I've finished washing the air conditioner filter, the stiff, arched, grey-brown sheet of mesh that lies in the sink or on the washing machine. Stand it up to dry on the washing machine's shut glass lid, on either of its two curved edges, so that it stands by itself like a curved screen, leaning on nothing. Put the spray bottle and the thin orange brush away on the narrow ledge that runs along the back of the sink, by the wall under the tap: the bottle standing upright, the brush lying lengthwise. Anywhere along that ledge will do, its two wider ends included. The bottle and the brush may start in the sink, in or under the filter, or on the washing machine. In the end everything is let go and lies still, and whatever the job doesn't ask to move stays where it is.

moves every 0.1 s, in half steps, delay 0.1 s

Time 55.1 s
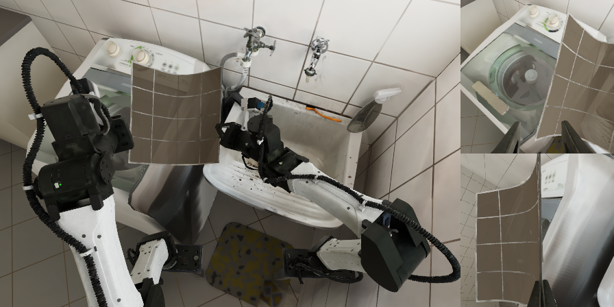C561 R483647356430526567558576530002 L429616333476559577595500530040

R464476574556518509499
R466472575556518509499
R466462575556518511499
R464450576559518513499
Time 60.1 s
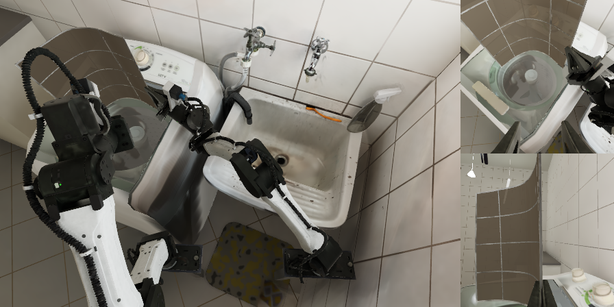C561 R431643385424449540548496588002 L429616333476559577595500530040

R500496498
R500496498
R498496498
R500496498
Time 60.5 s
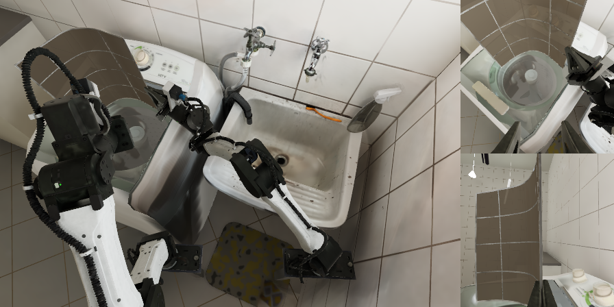C561 R431643385423449539547496588002 L429616333476559577595500530040

R500496498
R500496500
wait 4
R500502500498500502499
R498508502
R498520502
R498528502
R500530502
R498538504
R496548506
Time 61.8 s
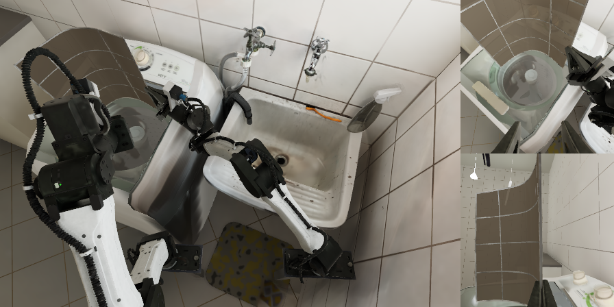C561 R431642384424448538547496588002 L429616333476559577595500530040

R496556506
R494560508
R494568508494502498499
R492578510492502498499
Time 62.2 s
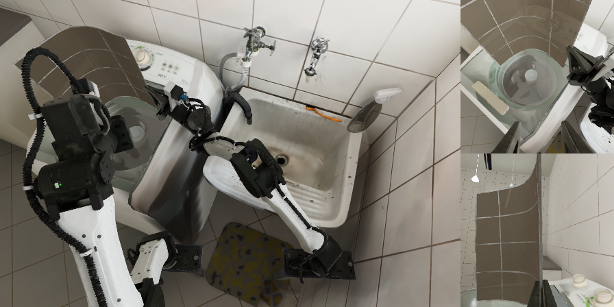C561 R432640383425446537547495588002 L429616333476559577595500530040

R491580512492502498499
R489584512490502496499
R489582514488502493499
R489574514490502496499
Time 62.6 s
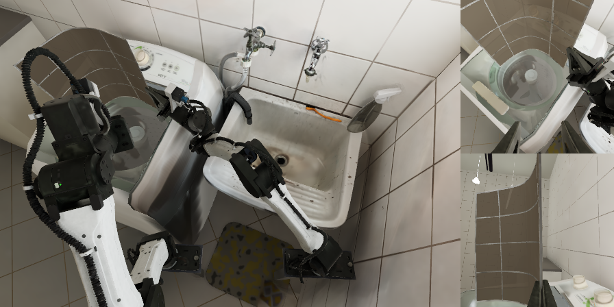C561 R432642383425445537547495588002 L429616333476559577595500530040

R489572514490502496499
R489572512490502496499
R489566512490502496499
R494544510492502496499
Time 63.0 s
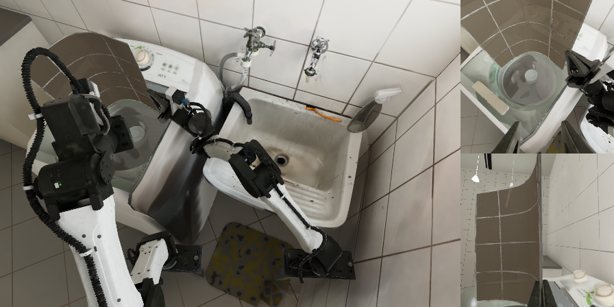C561 R431649384424447538547496588002 L429616333476559577595500530040

R496516504
R496504500
R496502500
R496502500
R496502500
R496502500
R496504502
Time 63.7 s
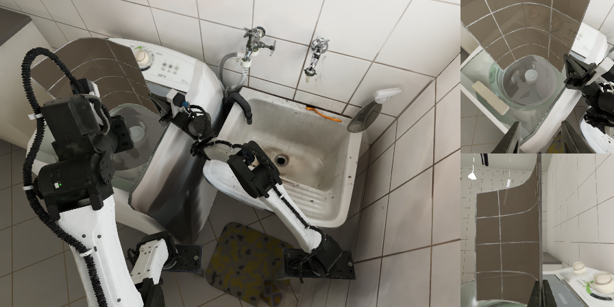C561 R431650384424448539547498588002 L429616333476559577595500530040

R498504502
R498502502
R498504502
R498504502
R498508502
R498512502
R500512502
R500512502
R500512502500500500540
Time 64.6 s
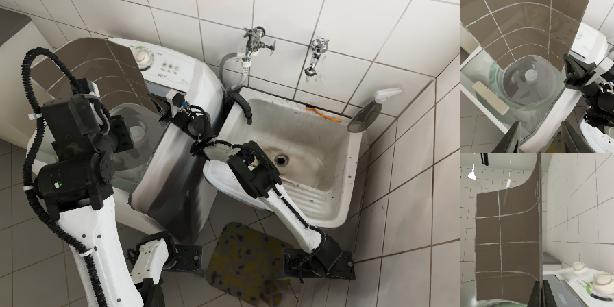C561 R431650385424448539548498588002 L429616333476559577595500530040

R500512502500500500540
R500512502500500500530
R500510500498500500506
R500504500
